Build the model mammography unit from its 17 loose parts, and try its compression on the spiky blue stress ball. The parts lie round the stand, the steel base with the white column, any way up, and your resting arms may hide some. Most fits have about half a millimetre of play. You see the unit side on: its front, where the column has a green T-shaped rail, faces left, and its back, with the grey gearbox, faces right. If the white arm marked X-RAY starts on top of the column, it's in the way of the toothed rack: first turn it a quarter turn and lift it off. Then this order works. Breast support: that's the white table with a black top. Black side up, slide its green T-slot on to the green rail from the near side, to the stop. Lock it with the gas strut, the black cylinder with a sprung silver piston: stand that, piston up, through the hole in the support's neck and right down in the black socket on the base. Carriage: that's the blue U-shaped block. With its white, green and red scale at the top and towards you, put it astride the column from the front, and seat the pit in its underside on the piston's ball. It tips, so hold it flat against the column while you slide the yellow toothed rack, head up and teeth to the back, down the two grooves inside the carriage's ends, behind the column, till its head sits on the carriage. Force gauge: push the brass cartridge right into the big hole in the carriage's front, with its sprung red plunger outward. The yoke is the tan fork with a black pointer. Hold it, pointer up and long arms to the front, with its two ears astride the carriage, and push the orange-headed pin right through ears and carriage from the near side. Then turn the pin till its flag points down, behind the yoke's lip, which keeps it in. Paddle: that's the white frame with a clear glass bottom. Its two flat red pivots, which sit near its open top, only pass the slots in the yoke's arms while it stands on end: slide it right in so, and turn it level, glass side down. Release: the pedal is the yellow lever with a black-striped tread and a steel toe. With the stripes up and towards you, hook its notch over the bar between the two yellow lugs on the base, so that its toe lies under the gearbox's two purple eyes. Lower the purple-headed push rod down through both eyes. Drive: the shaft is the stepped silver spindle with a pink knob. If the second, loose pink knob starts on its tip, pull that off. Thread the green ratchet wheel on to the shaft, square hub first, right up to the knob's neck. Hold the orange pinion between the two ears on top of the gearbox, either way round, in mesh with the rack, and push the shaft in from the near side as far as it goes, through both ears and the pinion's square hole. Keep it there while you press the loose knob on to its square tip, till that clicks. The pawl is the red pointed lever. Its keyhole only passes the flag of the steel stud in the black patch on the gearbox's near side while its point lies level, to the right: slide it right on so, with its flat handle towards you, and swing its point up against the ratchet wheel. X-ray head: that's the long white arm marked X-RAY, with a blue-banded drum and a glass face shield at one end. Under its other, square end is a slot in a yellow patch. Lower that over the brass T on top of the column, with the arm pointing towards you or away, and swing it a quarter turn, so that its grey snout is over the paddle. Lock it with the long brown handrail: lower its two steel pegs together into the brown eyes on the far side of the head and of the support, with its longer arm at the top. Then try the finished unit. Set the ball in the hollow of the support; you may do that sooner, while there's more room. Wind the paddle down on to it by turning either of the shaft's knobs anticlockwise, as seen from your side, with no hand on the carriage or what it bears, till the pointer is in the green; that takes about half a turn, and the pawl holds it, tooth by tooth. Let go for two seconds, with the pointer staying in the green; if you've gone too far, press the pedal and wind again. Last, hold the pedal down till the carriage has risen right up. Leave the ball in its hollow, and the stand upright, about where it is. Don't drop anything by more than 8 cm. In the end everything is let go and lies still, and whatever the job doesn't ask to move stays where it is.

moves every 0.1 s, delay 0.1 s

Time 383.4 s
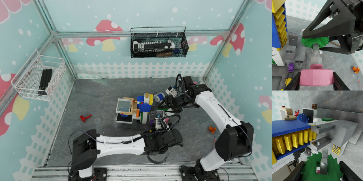C550 R536671356429571502571571503062 L537671339526541587594467488057

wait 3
R500501498500500500490
R501503496500501499490
R501503496
R502502498
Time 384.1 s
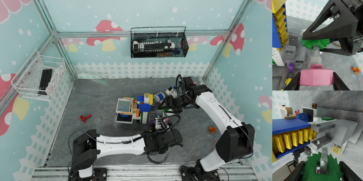C550 R536671355429571502571571503062 L537671339525541588594467488057

R502501501
R502502501
R502502501
R502502501
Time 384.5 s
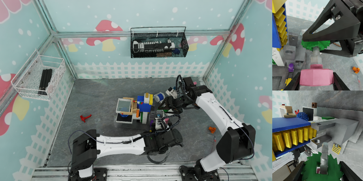C550 R536671354429571503571571503062 L536671339525541588594467488057

R502501501
hold
R502501501
R502501501
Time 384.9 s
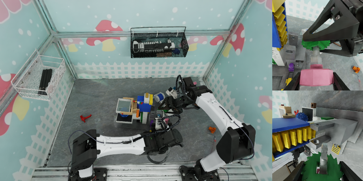C550 R536672355430571503571570503062 L536672339526542587594468488057

R502501501
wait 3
R500501498
R499501497
R499501495
R499499496
R499499496
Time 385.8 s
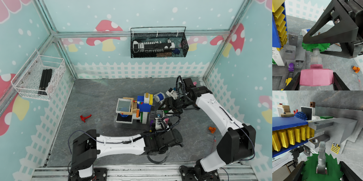C550 R537672354430571503571570502062 L537672339526542587594468488057

R499499495
R498500494
R498501493
R497500494
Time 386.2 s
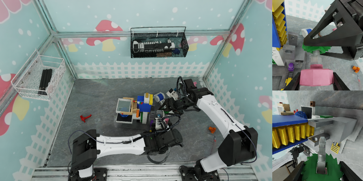C550 R537672353430571504571570503062 L537672339526542587594467488057

R497500495
R498500496
R498500497
R498500497
R498500498
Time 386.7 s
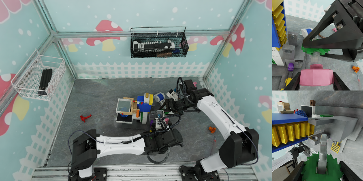C550 R537672352430571504571570503062 L537672339526542587594467488057

R499500498
hold
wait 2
R499500494
R499501491
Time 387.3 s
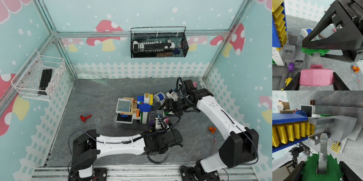C550 R536673351430572504572570503062 L537672339526542587594467488057

R499501489
R500500491
R499500493
R499500495
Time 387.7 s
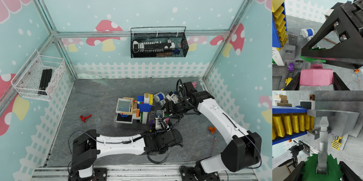C550 R536673347430572502572570502062 L537672339526542587594468488057

R500500496
R500500497
R499500497
R499500498
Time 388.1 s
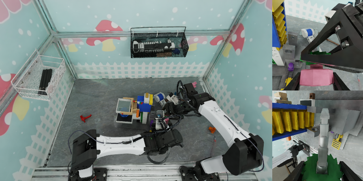C550 R536673346430572504572570503062 L537672339526542587594467488057

R499500498
R499500498
R499500498
R499500498
R499500498
R499500498
R499500498
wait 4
R499500498498500501514
R499500498498500501510
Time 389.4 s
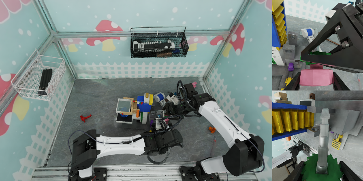C550 R536673346430572504572570503062 L537672339526542587594468488057

R499500498499500501508
R502500503
R503500506 L501500497
R502500506 L501500497
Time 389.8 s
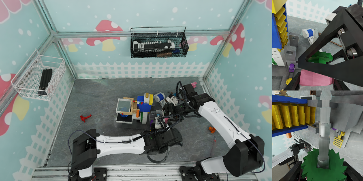C550 R535673344429571501571571502071 L536672340525542587594468488057

R502500506 L501500497
R501500505 L501500498
R501500505
R501500505
R501500504
R501501503
R501501502
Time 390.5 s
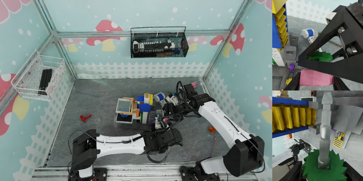C550 R535673344429571502571571502071 L536672340525542587594468488057

R501501502
R501501501
hold
hold
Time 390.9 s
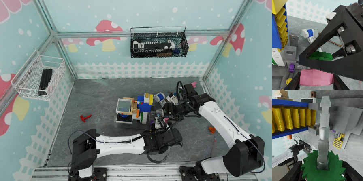C550 R536673345429571503571571503071 L536671340525542587594468488057

hold
R511491500
R522481500501500499500 L500500500
R534484500501496495500
R539493497500492491500
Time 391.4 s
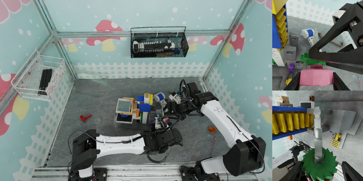C550 R540670347430571506572570502071 L536671340525541587594467488057

R530504492498490490500
R530516488496487487491
R532520487496485486491
R532520490497486486495
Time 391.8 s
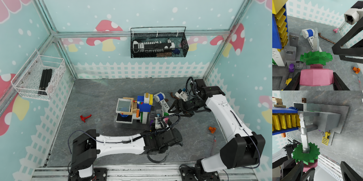C550 R551670348437578503578563506065 L536671340525541587594467488057

R536521493497486486500 L497506490499500506490
R537521493498485485500 L494512481498500511490
R537520495498485486500 L492516475497499514490
R538521494497485485500 L490516475497498516490
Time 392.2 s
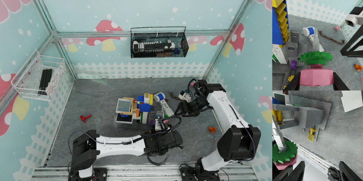C550 R562677349449586496585551514062 L536673336524544586595472488057

R539521494497485486500 L489517479498497517490
R541521495497484485500 L486522481499497520490
R529514494497488490500 L487521487499497517490
R529514493496487490500 L486519488500497518490
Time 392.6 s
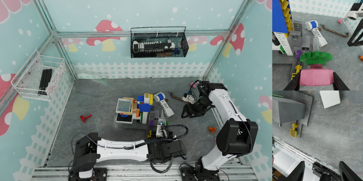C550 R574685350462592491589539522062 L534676328520549585598482488057

R532515492496487489500 L486516489500497518490
R540518493495486487500 L486515486500497520490
R530514493495489490500 L488514489501498517490
R531513493496488490500 L485513491501498519490
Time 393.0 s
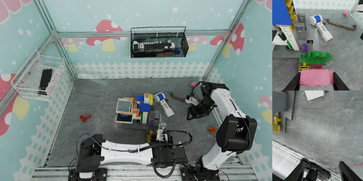C550 R584689350473595486591530530062 L532679324513553584599493489057

R535513493496487489500 L482512493502498521490
R541515493496487487500 L483510492502498522490
R544516493495486486500 L481510493503498524490
R545516494495485486500 L480508495503499525490
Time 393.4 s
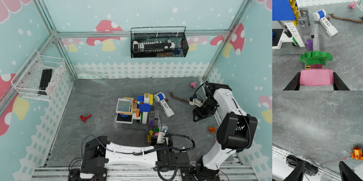C550 R596693350486598484590519538062 L529681320506556583599505490057

R544515493494485486500 L478506497503499525490
R545515493493485486500 L479503500504499525490
R543515493493485487500 L480501502504499525490
R539514493493486488500 L481501503504500524490
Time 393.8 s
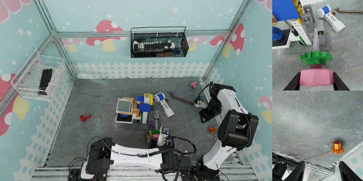C550 R610697351502599483588506548062 L526682319496556583597520491057

R530512492493488490500 L483501503504500522490
R522514491493490493500 L484499504504500520490
R516516490494492496500 L487498505504500519490
R513518489494494497500 L487499506505500518490
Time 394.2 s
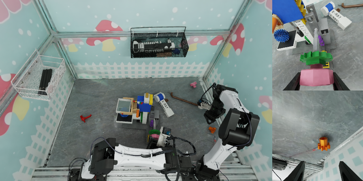C550 R619699351514597483583498556062 L524681319490555583594531491057

R510516490494495498500 L488499505505501518490
R507514492494495499500 L489500505504501517490
R505513492495496499500 L490499505504501516490
R505513490494497499500 L491499505504501515490
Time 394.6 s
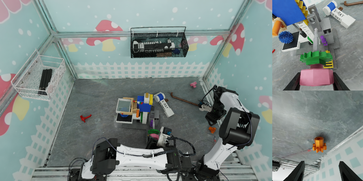C550 R623703351518597482581496558062 L522681319486554583592537491057

R504512489494497500500 L491499505504501516490
R505511490494497500500 L491500505504501516490
R502510490494497500500 L492500505503501515490
R500508490494497501500 L492501504503501514490
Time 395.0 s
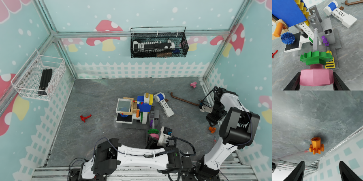C550 R625705351519597482580495559062 L522680319485553583591541491057

R498507490494498501500 L492500504503501513490
R497506490494498501500 L492501504503501512490
R497506489494498501500 L493501504503501512490
R497506489494499502500 L493501504503501511490
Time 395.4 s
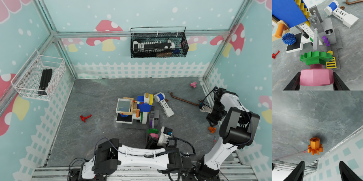C550 R626706351520596482580494560062 L521680319483552584590544491057

R497505490495499502500 L494500503502500508490
R497502493496499501500 L494498502501500505490
R498501494 L496497501
R498499496 L498498500
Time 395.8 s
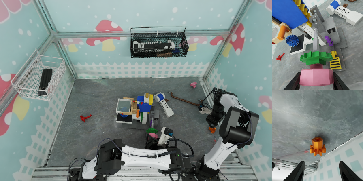C550 R625707349520596479579497561062 L520681320480549585586551491057

R499500497
R499500498
hold
hold
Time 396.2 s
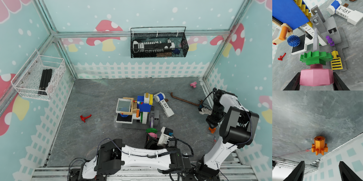C550 R625707348519596478579498561062 L520680320479548585585552491057

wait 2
R500509498499500501500
R501517497
R501522496498500501500
R503519500
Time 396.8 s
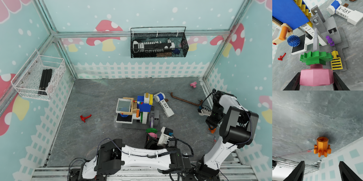C550 R624710346518595475579501562062 L520680320479548585585552491057

R505516503
R506513504
R506513503
R506512503
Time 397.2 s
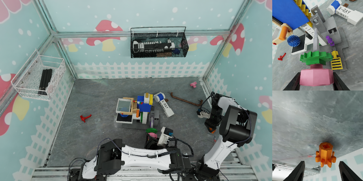C550 R624714345518595474579502562062 L520680320479548585585552491057

R506510504
R506509504
R506510503501500499500
R505510502
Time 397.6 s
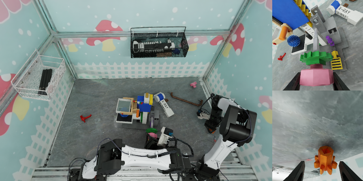C550 R625717344518595474579502562062 L520680320479548585585552491057

R504508503
R504505503
R504502504
R504502503
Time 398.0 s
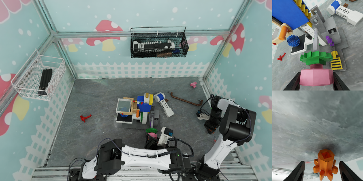C550 R625719344518595474579502562062 L520681320479548585585551491057

R503502503
R503502503
R502502502
R502501502
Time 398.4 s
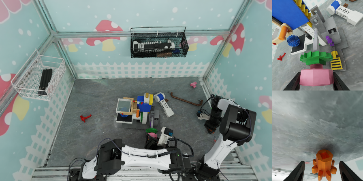C550 R626719345518595474579502562062 L520681320479548585585551491057

hold
hold
hold
R500500500501500500460
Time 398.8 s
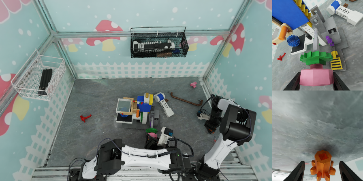C550 R626719345518595475579501562062 L520681320479548585585551491057

R500500500501500500460
R500500500500500500460
R500500500500500501462
R499500500500500501462
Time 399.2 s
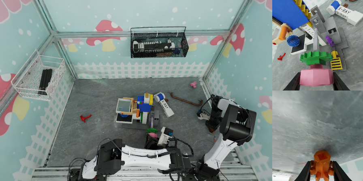C550 R626719345518595475579501562039 L520681320479548585585551491057

R500500500500500500462
R499492500
R499485500
R499478500
R499470501
R500473502
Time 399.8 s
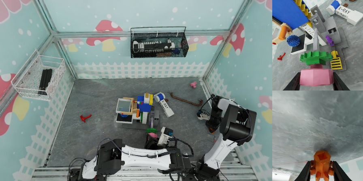C550 R626718344518595473579503562039 L520681320479548585585551491057

R499478502
R499484500
R499487501
R500487502
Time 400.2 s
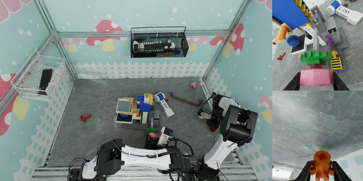C550 R626715344518595473579503562039 L520680320479548585585551491057

R500487503
R500488503
R500492503
R499497501
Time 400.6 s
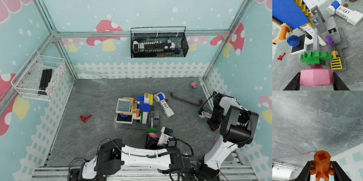C550 R626712345518595474579501562039 L520680320479548585586551491057

hold
hold
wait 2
R485498503501504505490 L500500505
R471494505501507509490 L501500509
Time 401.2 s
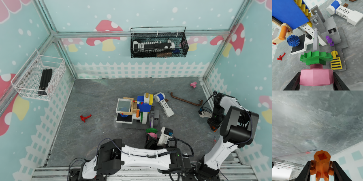C550 R626712345518595474579501561039 L520680320480549585586551491057

R462492506501508512490 L501500511
R454491506500510515490 L501500509
R450490502499512517490 L501501505
R455491500498511516490 L501501502
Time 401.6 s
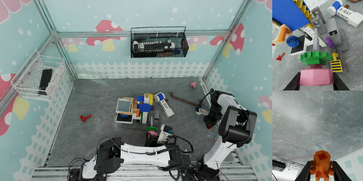C550 R617709347508597475582508556039 L520680323479549585586550492057

R453490500498512517490
R452489500497512519490
R458490501498511517490
R456489502498512518490
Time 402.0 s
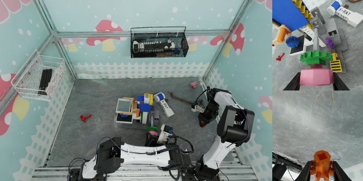C550 R605706348491596475585520548039 L520680323480549585586550492057

R452488502498513519490
R459490502498510517490
R457488504498511518490 L499500501
R455487506499513519490 L498500501
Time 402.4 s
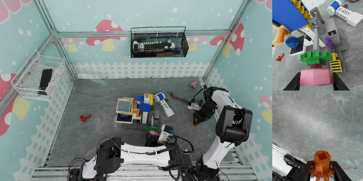C550 R594703349475594475586533539039 L520681323480549585586550491057

R461489506499511516490 L499500501
R458487506499512518490
R455485507499513519490
R461486506499511517490
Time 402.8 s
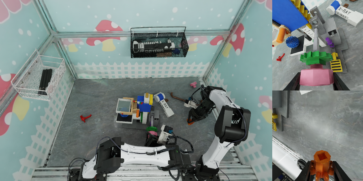C550 R583700351460589478584545530039 L520681323480549585586551491057

R457484505499511519490
R454482505499512520490
R460485503499510518490
R457484503499511520490
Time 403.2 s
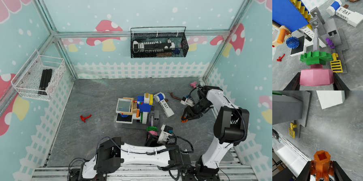C550 R573696353446582481580557521039 L520680323480549585586551491057

R455483505499512522490
R462486505499510519490
R459484508500510520490
R457482510501512522490
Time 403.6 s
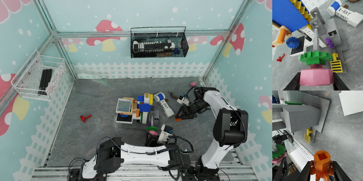C550 R562692353433573486572568512039 L520680323480549585586551491057

R465486508501510518490
R463484511502512520490
R462482515502514521490
R468486513502510518490
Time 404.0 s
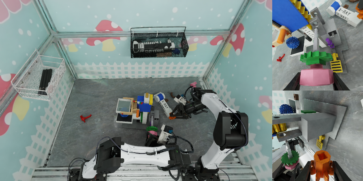C550 R552689354423563493563578505039 L520680323480549585586551491057

R468483514502510519490
R471483515503510519490
R470483511502509519490
R476483510503506515490
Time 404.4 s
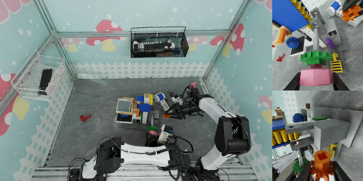C550 R544686356415553501553585497039 L520680323480549585586551491057

R479484512504504513490
R481487510504502511490
R482490506503501510490
R483490505504500509490
